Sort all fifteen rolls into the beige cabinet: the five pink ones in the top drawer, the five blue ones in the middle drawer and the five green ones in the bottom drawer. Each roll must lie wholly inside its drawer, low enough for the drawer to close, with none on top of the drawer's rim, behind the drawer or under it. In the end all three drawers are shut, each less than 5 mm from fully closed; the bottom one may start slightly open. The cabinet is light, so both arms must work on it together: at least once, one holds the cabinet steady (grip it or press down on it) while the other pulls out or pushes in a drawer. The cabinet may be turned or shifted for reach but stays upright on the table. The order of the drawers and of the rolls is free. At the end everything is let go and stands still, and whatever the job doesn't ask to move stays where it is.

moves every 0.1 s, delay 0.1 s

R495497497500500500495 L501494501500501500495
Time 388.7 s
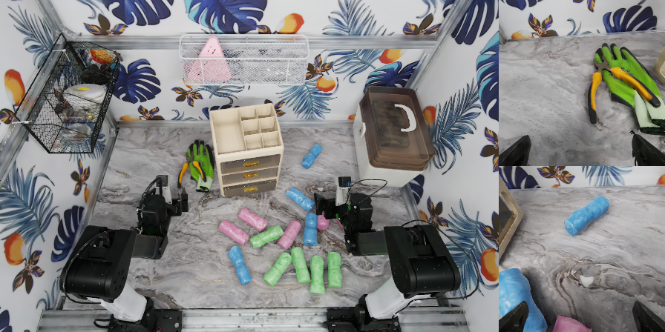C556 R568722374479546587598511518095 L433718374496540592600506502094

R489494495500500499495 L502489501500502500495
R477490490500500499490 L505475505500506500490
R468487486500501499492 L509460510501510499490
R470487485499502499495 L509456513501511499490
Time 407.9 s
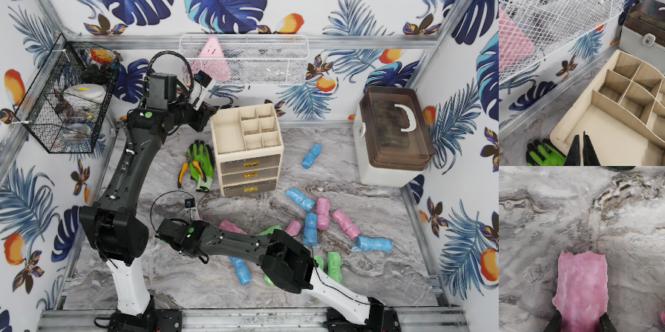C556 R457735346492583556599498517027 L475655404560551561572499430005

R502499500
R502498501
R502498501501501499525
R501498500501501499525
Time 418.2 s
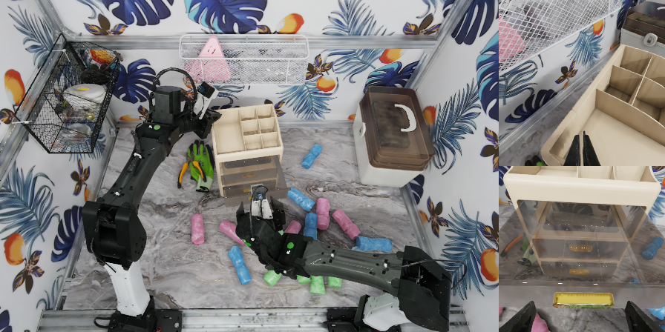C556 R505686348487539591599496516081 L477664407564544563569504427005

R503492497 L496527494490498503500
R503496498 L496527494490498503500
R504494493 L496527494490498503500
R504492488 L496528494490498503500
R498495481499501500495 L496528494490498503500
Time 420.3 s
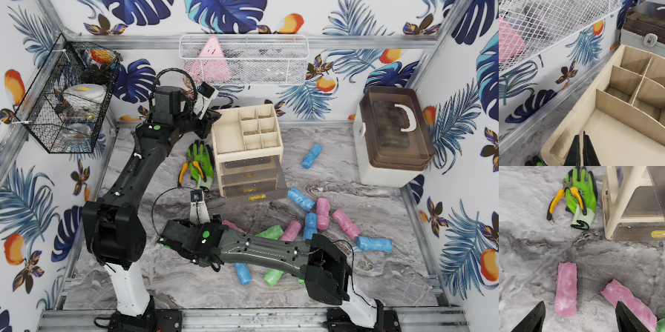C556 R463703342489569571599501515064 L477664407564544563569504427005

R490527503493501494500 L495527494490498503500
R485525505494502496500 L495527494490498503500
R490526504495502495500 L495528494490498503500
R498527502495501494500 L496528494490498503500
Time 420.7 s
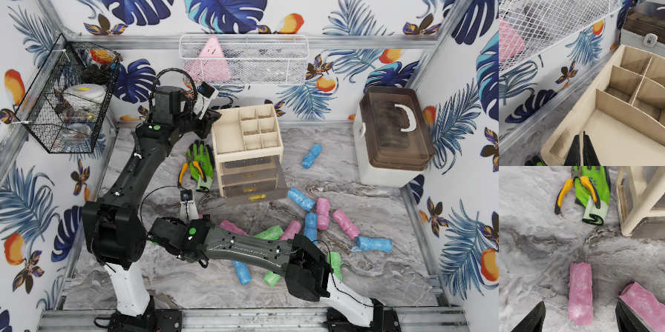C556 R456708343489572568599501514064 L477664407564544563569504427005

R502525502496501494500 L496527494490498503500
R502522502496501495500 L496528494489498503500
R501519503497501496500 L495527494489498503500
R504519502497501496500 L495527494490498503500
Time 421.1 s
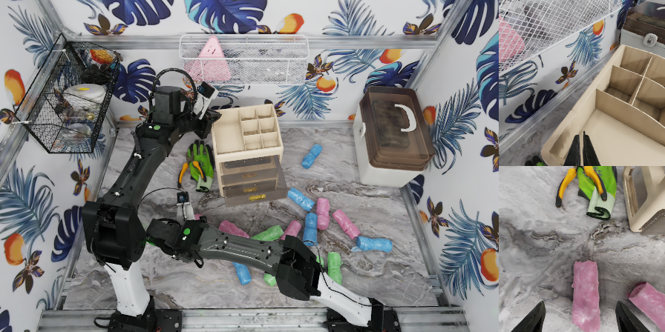C556 R455712343490574567599500515064 L477664407564544563569504427005

R506520501497501496500 L496527494490498503500
R506520502497502497500 L496527494489498503500
R506523502498502496500 L496527494489498503500
R507523502498501496500 L495528494489498503500
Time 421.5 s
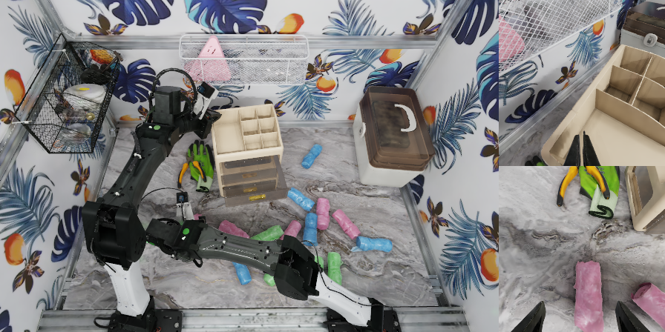C556 R454713344490574567599501514064 L477664407564544563569504427005

R508522501498501495500 L496527494490498503500
R508520501498501495500 L496527494490498503500
R507515501498501496500 L496527494489498503500
R507515501498501496500 L495527494489498503500
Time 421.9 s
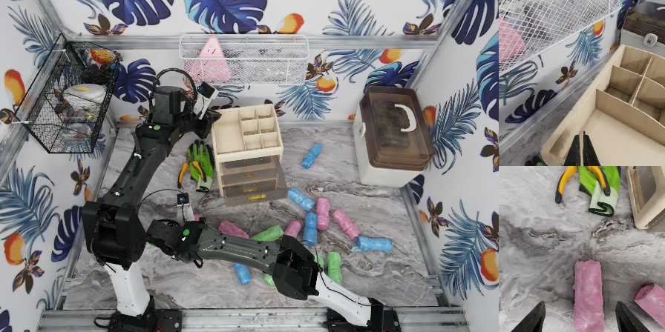C556 R454715344490574567599500514064 L477664407564544563569504427005

R507515501498501496500 L495527494489498503500
R507515501498501496500 L496527494489498503500
R508515501498501496500 L496527494489498503500
R508515501498501496500 L496527494489498503500
R508515501498501495500 L496527494490498503500
R508514501498501496500 L496527494490498503500
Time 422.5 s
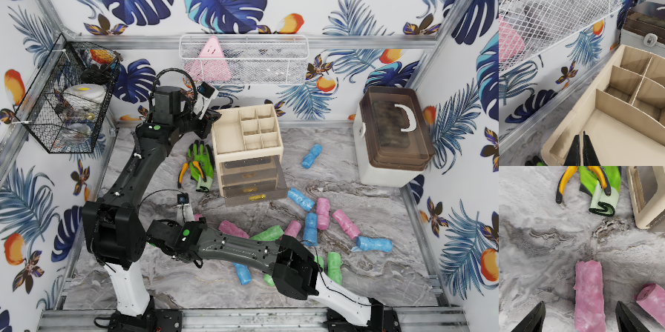C556 R454715344490574567599500514064 L477664407564544563569504427005

R508513501498501496500 L496527494490498503500
R508513501498501496500 L495528494489498503500
R508513501498501495500 L495527494489498503500
R508513500498501495500 L495527494489498503500
R508513501498501496500 L496527494490498503500
R508513501498501496500 L496527494490498503500
R508513500498501495500 L496528494489498503500
R508513500498501495500 L496527494489498503500
R508513501498501495500 L496527494489498503500
R508513501498501495500 L496527494490498503500
R508513501498501495500 L495527494490498503500
R508513500498501495500 L495527494490498503500
R508513501498501496500 L495527494489498503500
R507512500498501496500 L496528494489498503500
R506511500498501497500 L496527494490498503500
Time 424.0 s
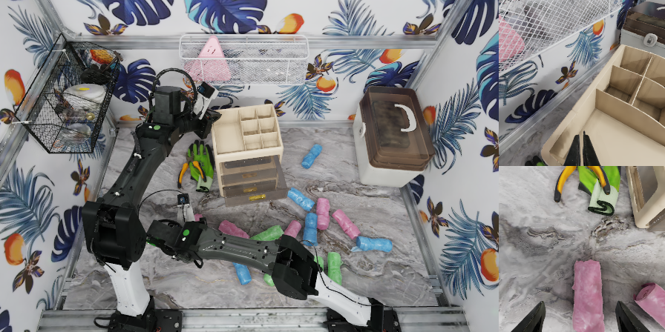C556 R455716344491574567599500514064 L477664407564544563569504427005

R506510500498501497500 L496527494489498503500
R506510500498501497500 L496527494489498503500
R507515500498501496500 L495527494489498503500
R507520500498500497500 L496527494490498503500
R509531500498500497500 L496527494490498503500
R509539501498499497500 L496527494489498503500
R506535503 L495528494489498503500
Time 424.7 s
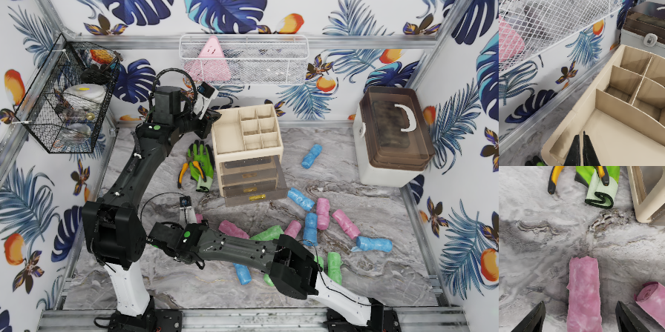C556 R457724344494576565599496514064 L477664407564544563569504427005

R501529505 L495527494489498503500
R498525505 L496527494490498503500
R498525504 L496527494490498503500
R500526503 L496527494489498503500
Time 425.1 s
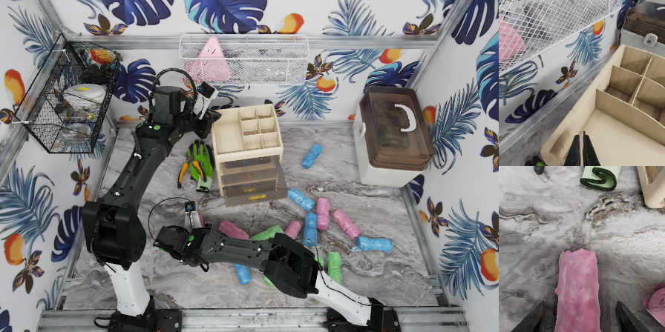C556 R457730345492575566599499514064 L477664407564544563569504427005

R502528502 L495528494489498503500
R504527501499499497500 L496527494490498503500
R504523501499499497500 L496528494489498503500
R505518500499499497500 L496528494489498503500
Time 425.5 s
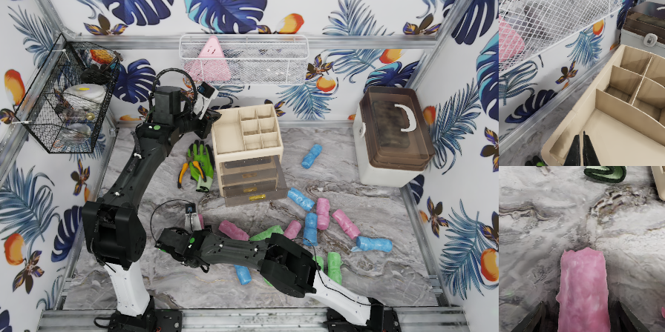C556 R456735345491574566599500514064 L477664407564544563569504427005

R506515500499499496500 L495527494489498503500
R507515499498499496495 L495527494490498503500
R507515499498499495495 L496527494490498503500
R507515499498499495490 L496527494489498503500
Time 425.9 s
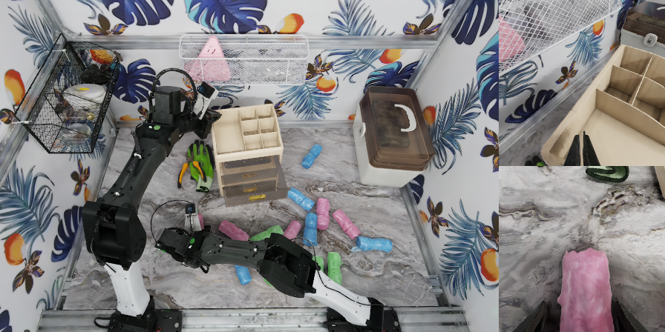C556 R456734346490574566599501514060 L477664407564544563569504427005

R507515499498499495490 L496527494489498503500
R507515499498499495490 L495527494490498503500
R507515498498499496490 L496527494490498503500
R507515498498499496490 L496527494489498503500
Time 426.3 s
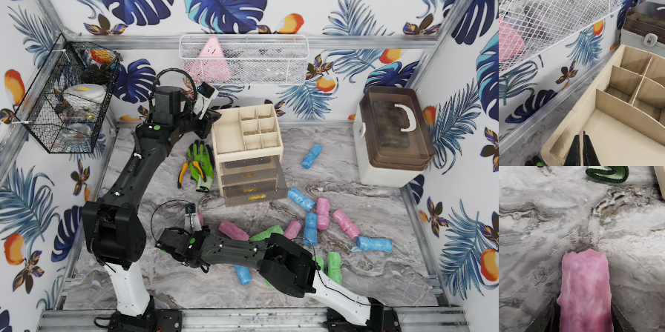C556 R456735346490574567599501514044 L477664407564544563569504427005

R507515498498499496490 L496527494489498503500
R507515498498500496490 L495527494489498503500
R507515497497500496490 L495527494490498503500
R508515497497500496490 L496527494490498503500
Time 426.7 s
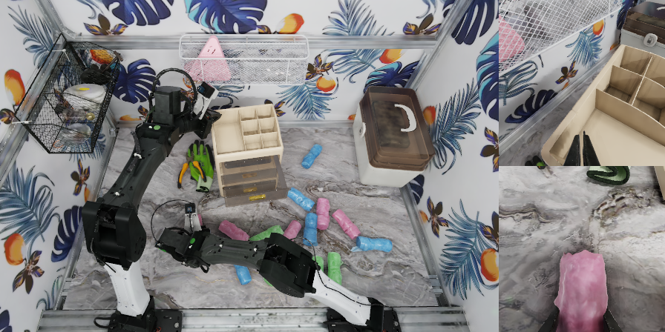C556 R456735346490573567599501514031 L477664407564544563569504427005

R508515497497500496490 L496527494489498503500
R508515497497499495490 L496528494489498503500
R508515496497499495490 L495527494490498503500
R508515496497499495495 L496527494490498503500
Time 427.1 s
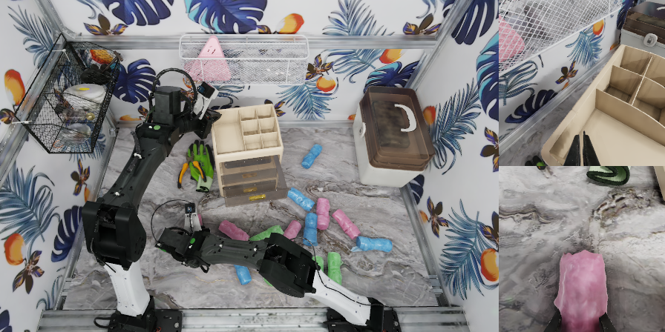C556 R456735346490573567599501514026 L477664407564544563569504427005

R508515496497500495495 L496527494489498503500
R508509496497500495495 L496527494489498503500
R508503496497500496505 L495528494489498503500
R510491495497500497500 L495527494490498503500
R514479493497499498500 L496528494489498503500
R522460488496499499500 L496527494489498503500
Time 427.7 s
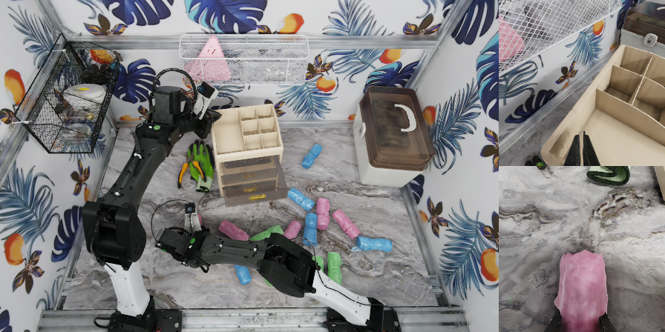C556 R456734346490574567599500514026 L477664407564544563569504427005

R529442483496499500500 L496527494489498503500
R527423482498500504500 L496527494490498503500
R515431489501501507500 L496527494490498503500
R513429488501501508500 L495527494489498503500
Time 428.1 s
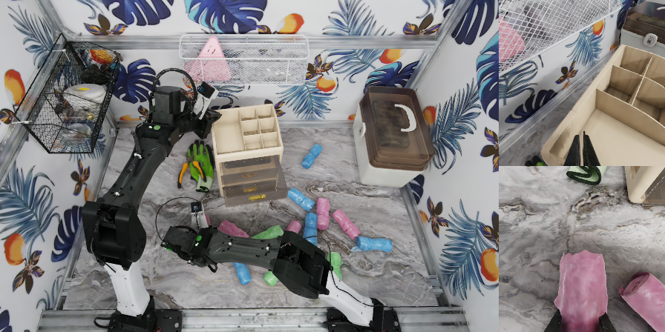C556 R464721342491577563599499516026 L477664407564544563569504427005

R516432486500501506500 L495528494489498503500
R519428482499501504500 L495527494489498503500
R517416484500501506500 L496527494490498503500
R510428488501501507500 L496527494489498503500
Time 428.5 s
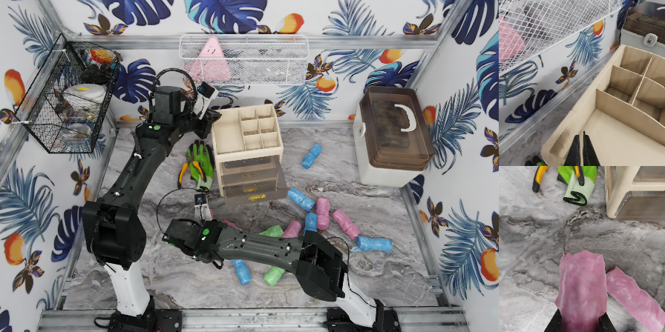C556 R468707339491578562599500515026 L477664407564544563569504427005

R511425491501501508500 L496528494489499503500
R516426497499501507500 L496527494490498503500
R519418502499500507500 L496527494489498503500
R526418515498500508500 L497527494489499503500
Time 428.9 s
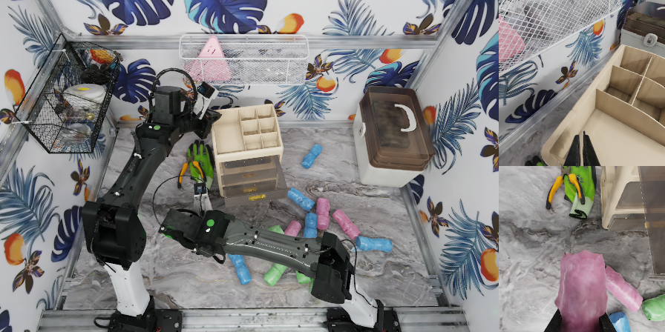C556 R468688338485577562599506516026 L477664407564544563569504427005

R534426527498500507500 L496527494489498503500
R540447534497500504500 L496527494490498503500
R538463532497499503500 L496527494489498503500
R533475526497497502500 L495527494489498503500
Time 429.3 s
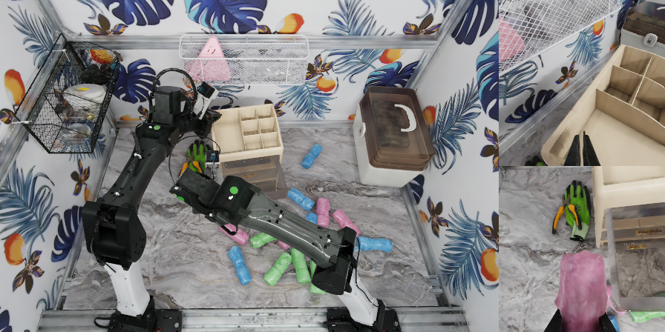C556 R477673352483578560599513511026 L477664407564544563569504427005

R526479521498495504500 L496527494489498503500
R521476518500495506500 L496527494489498503500
R518475515501496507500 L496527494490498503500
R512473511503496508500 L495527494490498503500
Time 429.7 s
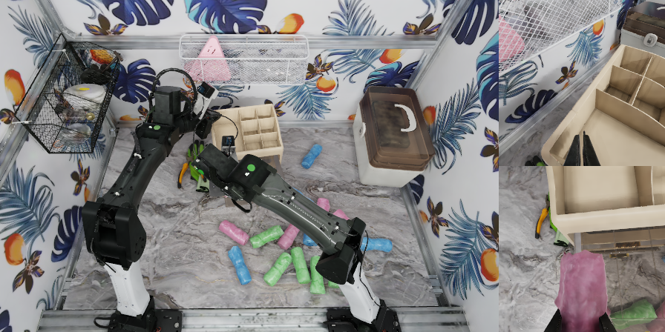C556 R486675360484582555599511511026 L477664407564544563569504427005

R506478507504496508500 L495527494489498503500
R503481505504497508500 L496527494489498503500
R500481504505497508500 L496527494489498503500
R500480505505498508500 L496527494489498503500
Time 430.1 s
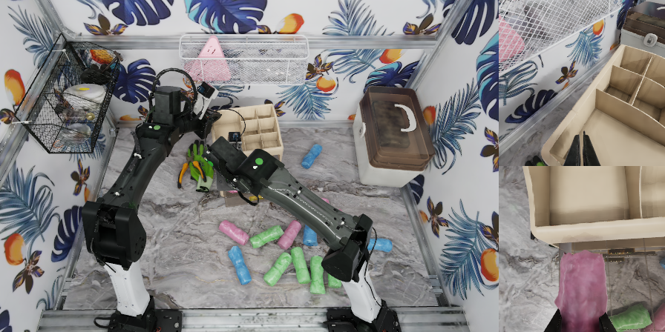C556 R487677363483583553598512513026 L477664407564544563569504427005

R500476503506499508500 L496527494490498503500
R500475502506499508500 L496527494489498503500
R500476501506499508500 L496527494489498503500
R501477500506499507500 L495527494490498503500
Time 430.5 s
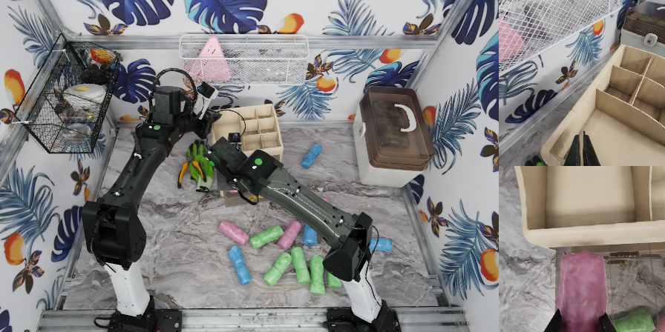C556 R487680364482583553598513514026 L477664407564544563569504427005

R501476500506499507500 L495527494490498503500
R501474500506500507500 L496527494490498503500
R501472500506500507500 L496527494489498503500
R502470500505500507500 L496527494489498503500
